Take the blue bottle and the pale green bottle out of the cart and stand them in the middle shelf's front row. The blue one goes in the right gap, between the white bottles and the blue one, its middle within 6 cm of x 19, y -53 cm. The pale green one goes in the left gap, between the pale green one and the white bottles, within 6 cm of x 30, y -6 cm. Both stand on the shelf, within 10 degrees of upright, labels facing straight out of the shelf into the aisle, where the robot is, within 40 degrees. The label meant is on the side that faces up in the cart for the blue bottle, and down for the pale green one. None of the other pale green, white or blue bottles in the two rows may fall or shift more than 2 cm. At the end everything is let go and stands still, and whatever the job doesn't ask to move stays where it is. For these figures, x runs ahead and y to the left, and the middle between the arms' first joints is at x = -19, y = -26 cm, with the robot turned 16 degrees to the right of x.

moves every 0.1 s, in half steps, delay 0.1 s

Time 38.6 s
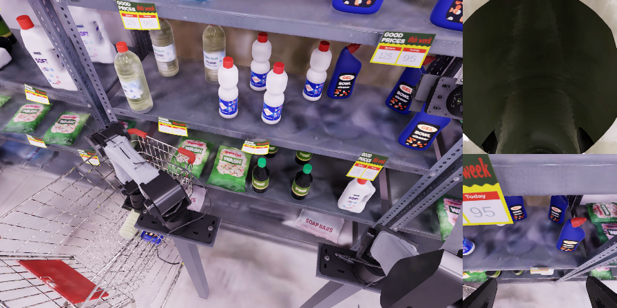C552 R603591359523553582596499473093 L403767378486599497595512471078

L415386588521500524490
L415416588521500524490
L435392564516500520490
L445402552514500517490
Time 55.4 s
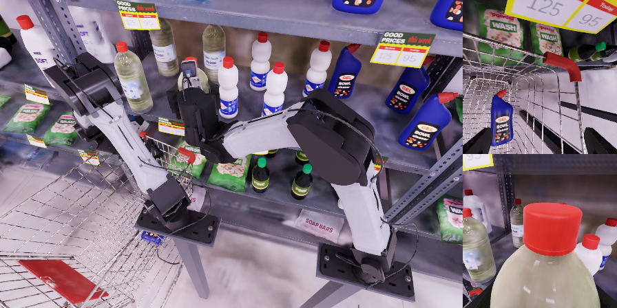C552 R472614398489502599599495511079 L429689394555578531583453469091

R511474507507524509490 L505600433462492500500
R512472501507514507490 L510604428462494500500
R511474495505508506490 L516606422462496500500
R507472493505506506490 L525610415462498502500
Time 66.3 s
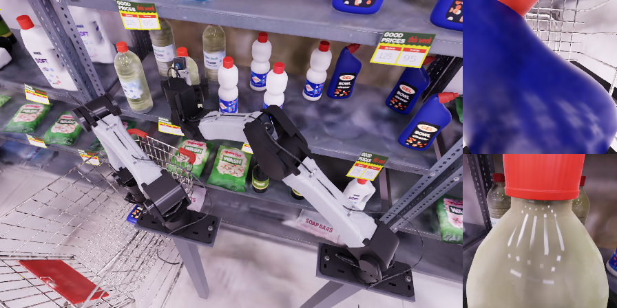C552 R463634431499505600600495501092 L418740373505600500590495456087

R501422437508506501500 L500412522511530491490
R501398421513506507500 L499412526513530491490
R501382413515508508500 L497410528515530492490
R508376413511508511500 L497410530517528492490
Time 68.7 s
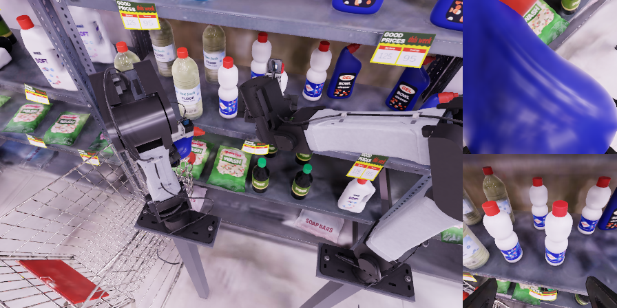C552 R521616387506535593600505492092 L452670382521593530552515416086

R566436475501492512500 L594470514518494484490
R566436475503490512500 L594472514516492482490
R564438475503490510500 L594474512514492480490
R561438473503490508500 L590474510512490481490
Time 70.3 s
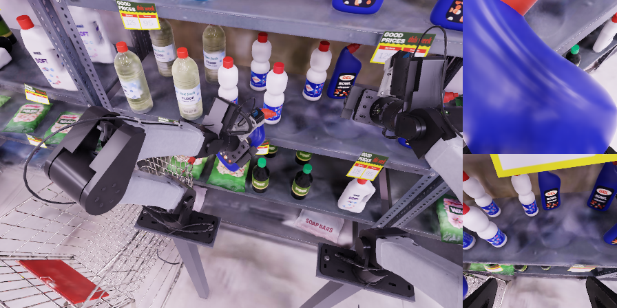C552 R577607369510556582597513480092 L509655381546570554561519423086

R556412476514490482500 L579452519515474472490
R556412476514492480500 L577450522515472472490
R554412478514492478500 L581442525519470472490
R554414478513492476500 L588430533525468467490
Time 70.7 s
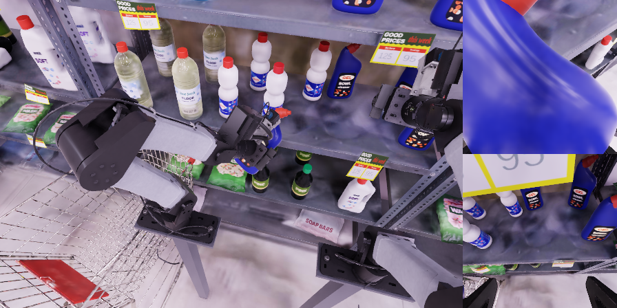C552 R590604364516559579596511473092 L521654378550564558566515427086

R554416480511492475500 L595420536528468465490
R539422486511490475500 L593420536530466464490
R525428491512488477500 L590424532531466466490
R515430494512488477500 L586428531529466467490
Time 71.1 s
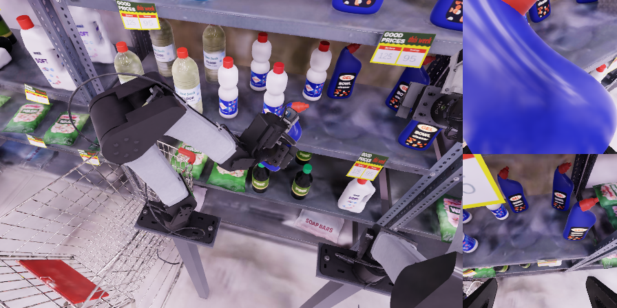C552 R601600360521560577594507468092 L535649379553551568573513433086

R506432497514488478500 L585430527531464466490
R496434500514488478500 L585430525531464466490
R492436501514488480500 L585434521531464466490
R492436501514488480500 L583436519531464466490
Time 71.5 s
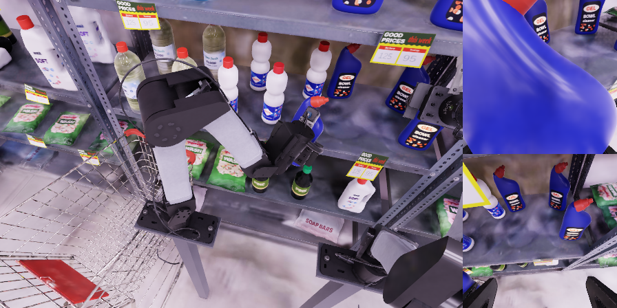C552 R604600359522560577595506468092 L550644380552536578580511441086

R492436503514490480500 L580440517531462466490
R492438503514490480500 L580444515529462469490
R494448501512492483500 L572450512527464471490
R496466498509494489500 L569452525523466475490
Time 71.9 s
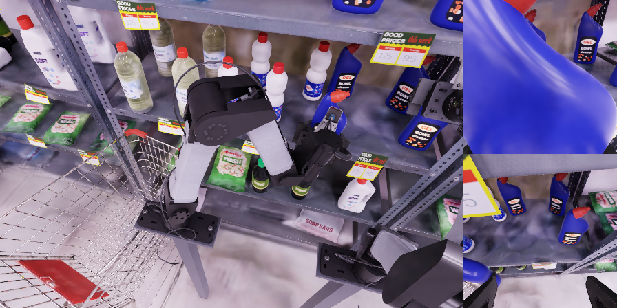C552 R603595359523557579596503471092 L565639381547517587588505452086

R498480502505496493500 L566458535522468477490
R498492504 L550462535516474480490
R500496502 L541468546512480485490
L539472560511484487490
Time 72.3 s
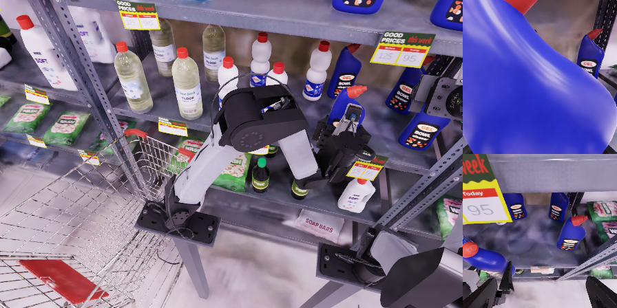C552 R603592359523554581596500473092 L576636385539505592592502461086

L536472568510486485490
L531476579509488487490
L533480581507494489490
L536480574505498489490
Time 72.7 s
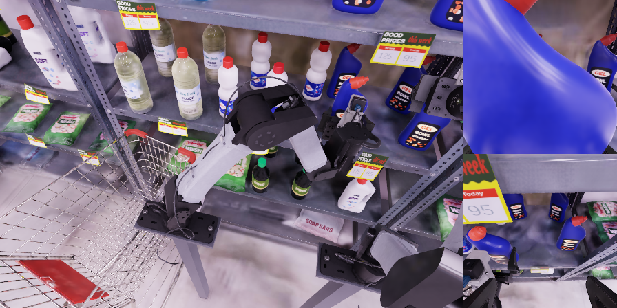C552 R603592359523554581596500473092 L580636396532502595595501468086

L535486561505500491490
L534490549505502491490
L530498531505502491490
L524504519503502494490
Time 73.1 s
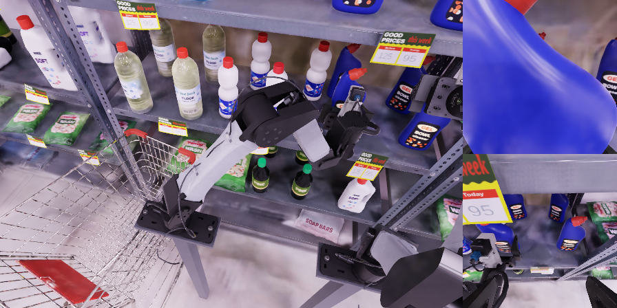C552 R603592359523554581596500473092 L583638406531502595595501469086

L517508510503502494490
L515508508503502494490
L513508509503500492490
L511506509505498491490
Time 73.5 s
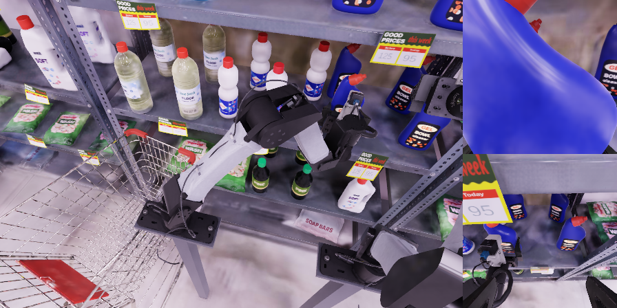C552 R603592359523554581596500473092 L584644407533504594594504467086

L511496509505498489490
L511490509505498489490
L511484509505498487490
L511486509505498487490
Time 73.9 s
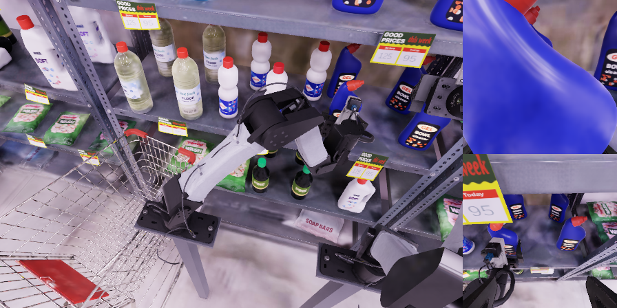C552 R603592359523554581596500473092 L584648406533506594594506467086

L511490509505498489490
L511496509505498489490
L509502507503498492490
L509502507503498494490
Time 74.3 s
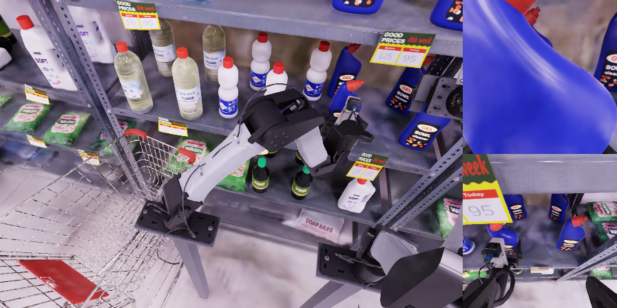C552 R603592359523554581596500473092 L584648407533505594594505467086

L509500507503498494490
L509500507503498494490
L507500507503498494490
L507500507503498494490
L507500507503498494490
L505500506
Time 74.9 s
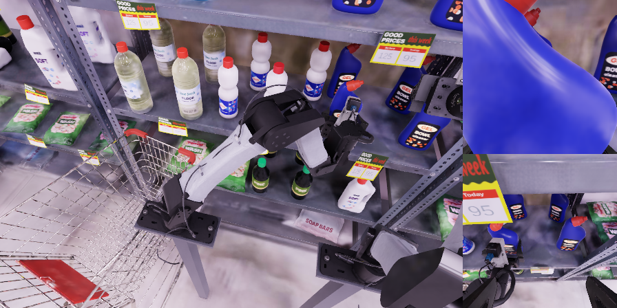C552 R603592359523554581596500473092 L585648407533503594594503467086

hold
hold
hold
hold
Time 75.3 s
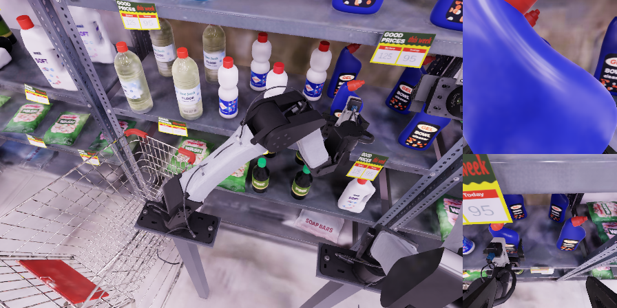C552 R603592359523554581596500473092 L585648407533502594594503467086

hold
L500506500
L500512500
L500512500
L498514500
L498514498498500502514
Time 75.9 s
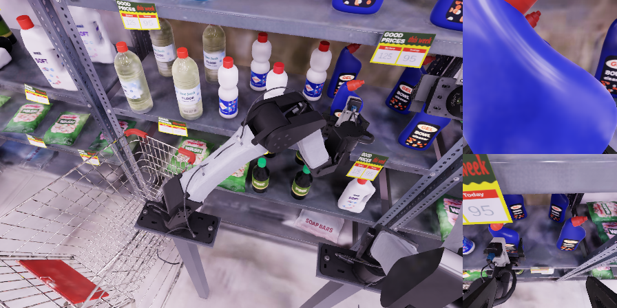C552 R603592359523554581596500473092 L585648408532501595595502468087

L498512498498500502506
L498514498498500502505
L496520498497500506500
L494522497497500506500
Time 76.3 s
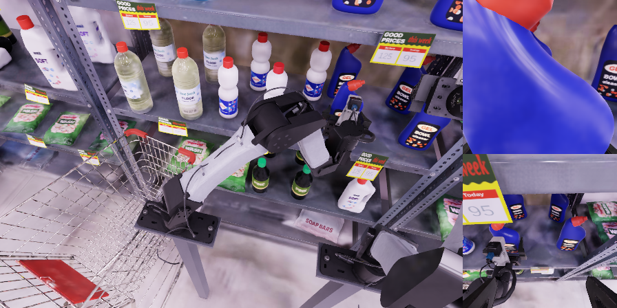C552 R603592359523554581596500473092 L586647408532500595595500468091

L494522497497500506500
L494522497497500506500
L494520499497500506500
L493516493499500506500
